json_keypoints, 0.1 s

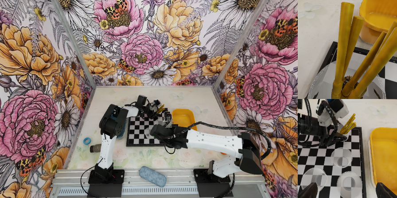R 237 -36 183, 77 2 -64, 3 -100 0, 83. L 429 -10 53, 24 -80 -55, -96 -28 0, 60. Camera -126 68 879, 64 -1 -77, -1 -100 1
{"right": {"points": [144.7, -39.1, 260.1, 235.0, 15.2, 183.0, 238.2, -87.5, 182.9]}, "left": {"points": [400.8, 86.6, 118.7, 391.1, -20.9, 52.9, 467.7, 1.9, 52.8]}}

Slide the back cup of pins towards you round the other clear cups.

{"right": {"points": [144.8, -39.3, 260.1, 235.1, 15.5, 183.1, 238.3, -88.3, 183.0]}, "left": {"points": [376.4, 117.5, 122.1, 395.3, 12.3, 55.6, 460.9, 51.0, 56.6]}}
